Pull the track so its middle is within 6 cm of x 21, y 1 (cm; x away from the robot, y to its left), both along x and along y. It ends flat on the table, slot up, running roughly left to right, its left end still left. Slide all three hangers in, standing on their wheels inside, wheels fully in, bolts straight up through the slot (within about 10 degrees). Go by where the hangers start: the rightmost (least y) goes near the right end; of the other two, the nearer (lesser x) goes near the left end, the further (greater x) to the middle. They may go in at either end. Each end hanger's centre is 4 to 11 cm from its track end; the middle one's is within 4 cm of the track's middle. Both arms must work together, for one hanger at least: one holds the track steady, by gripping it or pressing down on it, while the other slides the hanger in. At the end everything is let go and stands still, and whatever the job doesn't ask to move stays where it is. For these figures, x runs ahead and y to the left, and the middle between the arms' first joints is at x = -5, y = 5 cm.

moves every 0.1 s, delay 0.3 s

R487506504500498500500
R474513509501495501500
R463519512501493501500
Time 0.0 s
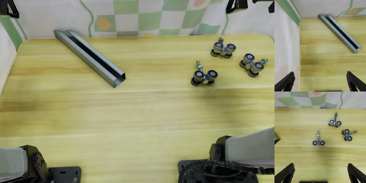C557 R564565346498589546600499505093 L426566339497588548600501504093

R474512509502497501500
R476507510504498501500
R474507512506498501500
R464513513505495501500
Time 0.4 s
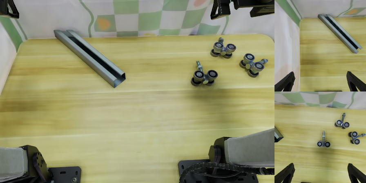C557 R554571348493590543599501514093 L426566339497588548600501504093

R474508509504497501500
R475506511505498501500
R473509513505498501500
R464516514503496501500
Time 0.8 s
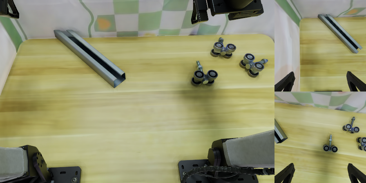C557 R546575351491589544598501519093 L426566339497588548600501504093

R475512512502498501500
R475513514502498501500
R472515515503497501500
R463519515503495501500
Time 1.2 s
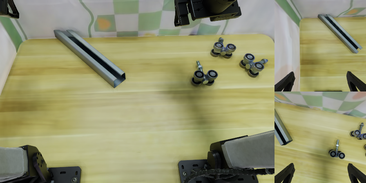C557 R535579354487588546597501526093 L426566339497588548600501504093

R473515512502497501500
R474514514502498501500
R471513515503497501500
R462518515503495501500
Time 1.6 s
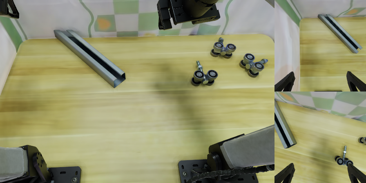C557 R526584357483587546595501532093 L426566339497588548600501504093

R472515511502496500500
R473515512502497501500
R471514514503497501500
R462518515503495501500
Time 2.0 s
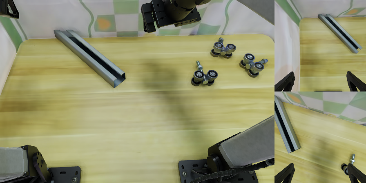C557 R516589361480586546593501537093 L426566339497588548600501504093

R471515511502496501500
R472514512502496501500
R470513514503496501500
R461517515503494501500
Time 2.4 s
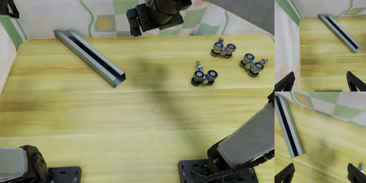C557 R507595364477586546591501542093 L426566339497588548600501504093

R469511512503496501500
R468506514504496502500
R466502517506496503500
R458507520506494503500
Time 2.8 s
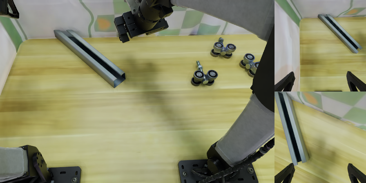C557 R498602366476587544588501548093 L426566339497588548600501504093

R468507514504495502500
R468508514503495502500
R465506515504494503500
R456508517505492503500
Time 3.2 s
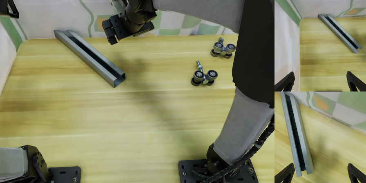C557 R489606370472585544586501552093 L426566339497588548600501504093

R465508511504493502500
R465509510503493502500
R463508512503493503500
R455510516504492503500
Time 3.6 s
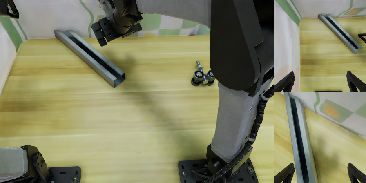C557 R481610374470584545583501555093 L426566339497588548600501504093

R465509510503493502500
R465511508502493502500
R464511510502492502500
R458510513503491503500
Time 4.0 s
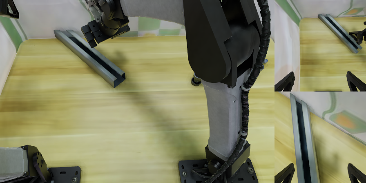C557 R470615378467583545580500560093 L426566339497588548600501504093

R465511508502492503500
R469511504501493502500
R472507504501494502500
R472505505502494502500
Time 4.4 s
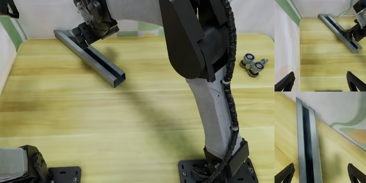C557 R461619382463582544576499565093 L426566339497588548600501504093

R475506502501494502500
R479508500500494501500
R481506500500495501500
R483505499500495501500
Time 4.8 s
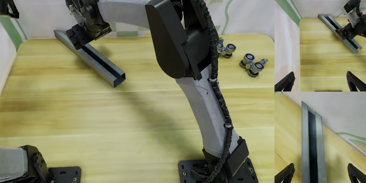C557 R455622384461581544574499567093 L426566339497588548600501504093

R484506498500496501500
R484506498499496501500
R484507498499496501500
R486506497499496501500
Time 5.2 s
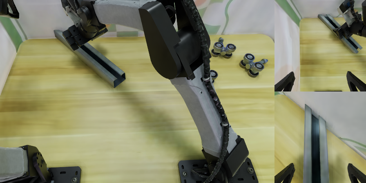C557 R452623386460580544572499569093 L426566339497588548600501504093

R490505495499496500500
R491504495499497500500
R492503495499497500500
R492504495499497500500
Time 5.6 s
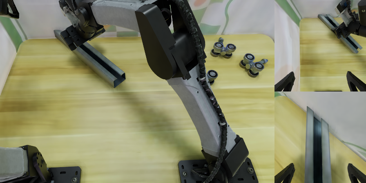C557 R450624386459580544572499570093 L426566339497588548600501504093

R492504495499497500500
R493504495
R496503496
R499501498
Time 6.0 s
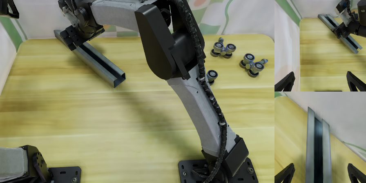C557 R449624386458580543571499571093 L426566339497588548600501504093

hold
hold
hold
R499507504500501500486
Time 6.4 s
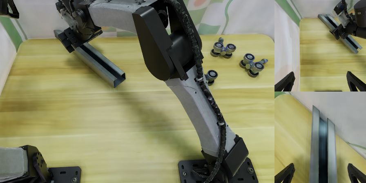C557 R448625385457580542569499572093 L426566339497588548600501504093

R498514506500501500486
R497518508500501500491
R497518508
R497512509
R496505509502501502500
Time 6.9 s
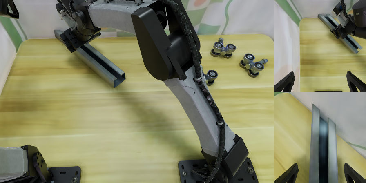C557 R448627385458581541569499572080 L426566339497588548600501504093

R496502510502501503500
R496501510502501503500
R497504510502501502500
R498505509
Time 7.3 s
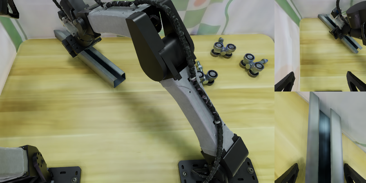C557 R447633386459582540569499572080 L426566339497588548600501504093

R499503508
R500500507
R500497507502501502500
R500496507502501502500
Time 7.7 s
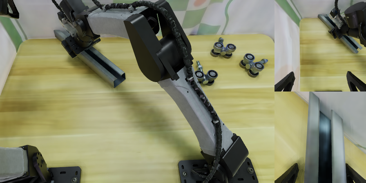C557 R446635387458582540569500572080 L426566339497588548600501504093

R500496507
R500496507
R500497506
R500498504
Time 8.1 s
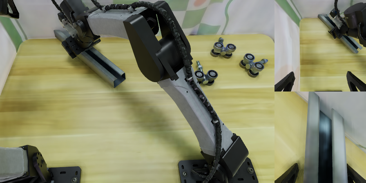C557 R446635387458581540569500572080 L426566339497588548600501504093

R501500502
R501501501
R502502501
R502502501
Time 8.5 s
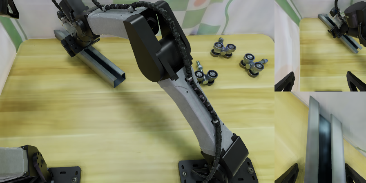C557 R445634388457580542569500572080 L426566339497588548600501504093

R502502501
R501501500
hold
hold
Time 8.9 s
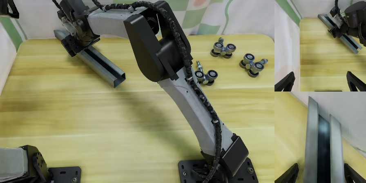C557 R445634388457580542569500572080 L426566339497588548600501504093

hold
R499500499500500500460
R500500499500500500460
R500500499500500500460
R500500499500500500460
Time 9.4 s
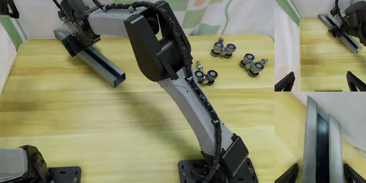C557 R446634388457580542570500572061 L426566339497588548600501504093

R499500499500500500460
R500500499500500500460
R501483497
R502465495
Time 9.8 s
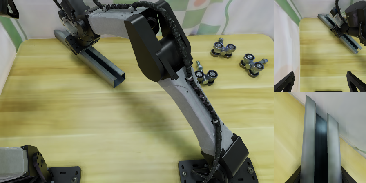C557 R446634388457580542570500572055 L426566339497588548600501504093

R505456485500498500490
R508446475500496500490
R513450463501494500490
R514454454502491501490
R511459451504489503490
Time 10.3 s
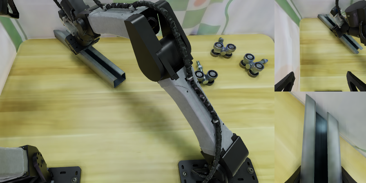C557 R447634387459582540570500571055 L426566339497588548600501504093

R500460465506490505490
R499463467506489506490
R501465465506488507490
R506465459506486507490
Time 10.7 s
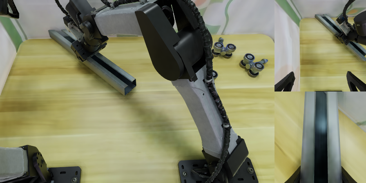C557 R456632374461585535567500574055 L426566339497588548600501504093

R509464456505485506490
R509465458506484506490
R508465463507484507490
R510466465506483508490
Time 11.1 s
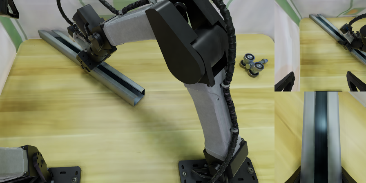C557 R461634365458585533563501578055 L426566339497588548600501504093

R512466466506483509490
R511467470506483510490
R514468474506483510490
R516470477506483511490
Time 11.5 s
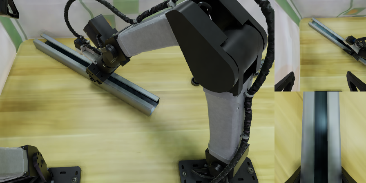C557 R470634351457586527553500585055 L426566339497588548600501504093

R516471481506484511490
R520472481506483511490
R521474482506482511490
R520475482505482510490
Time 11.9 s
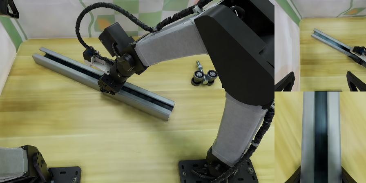C557 R478634343453586521543501590055 L426566339497588548600501504093

R522476483505481510490
R524477483504480510490
R526478483504480510490
R528479483504479510490
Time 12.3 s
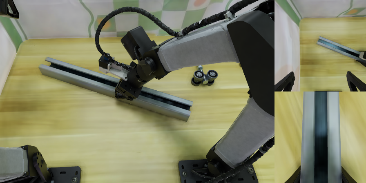C557 R491634337450585515532502595055 L426566339497588548600501504093

R528480483504478510490
R529481482503478510490
R516481483503481510490
R513482483502482510490
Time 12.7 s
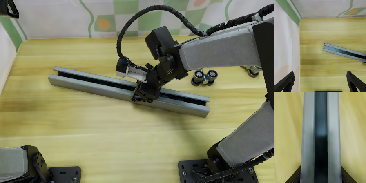C557 R505634335448585509520502598055 L426566339497588548600501504093

R512483484502483510490
R513484484501483510490
R510484486501485510490
R504487488500487509490
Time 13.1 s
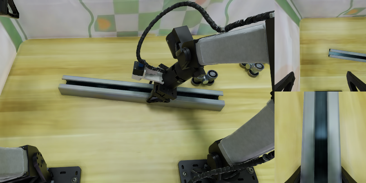C557 R514634333446584504508501600055 L426566339497588548600501504093

R499490489500489509490
R496492491499491509490
R494495491499492508490
R492498492499493508490
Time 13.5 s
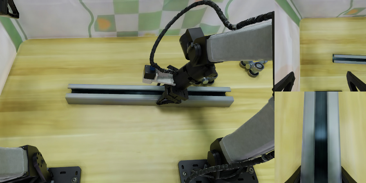C557 R520634332445584500500500600055 L426566339497588548600501504093

R492500491499494507490
R492502491499494507490
R493504491499494506490
R493504490499494506536
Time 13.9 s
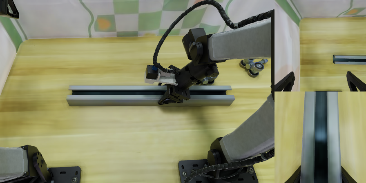C557 R520634332444583499499500600055 L426566339497588548600501504093

R493504489499494505536
R494504489498495505530
R495500487497497504500
R496499487496498503500
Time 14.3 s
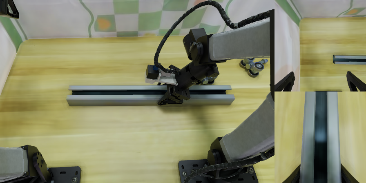C557 R520635333442582500497498600073 L426566339497588548600501504093

R497500486495498503500
R497499488496499502500
R498499490496499501500
R499499493497500500500
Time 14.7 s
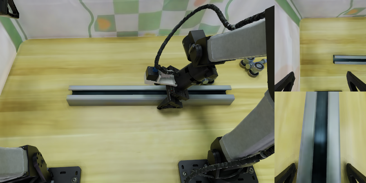C557 R519636333440580500495497600089 L426566339497588548600501504093

R500498496
R500499499
hold
hold
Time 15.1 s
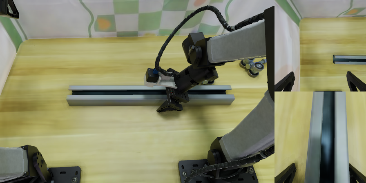C557 R519636330439579496494500600089 L426566339497588548600501504093

hold
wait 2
R505485505500502499500 L503507499501505499500
R509472509499504499500 L506513499502511498500
R514460514499506498500 L508518498503515498500
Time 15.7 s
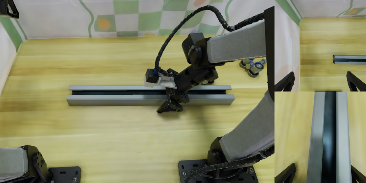C557 R519636330439579496494501600089 L426566339497588548600501504093

R517463517497512495500 L511520499505521497500
R520473513494517493500 L514521500507525497500
R522484510490521491500 L516522501508528496500
R525489513489524489500 L517523502509530496500
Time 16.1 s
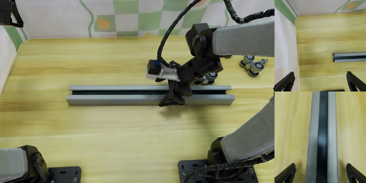C557 R520627333439579498497499600089 L427571338503589546600499496093

R526490517490525488500 L518522502510531495500
R526490519491526488500 L519522502510531495500
R527490519492527488496 L520521501511531495500
R528490520492527488500 L520522501511531495500
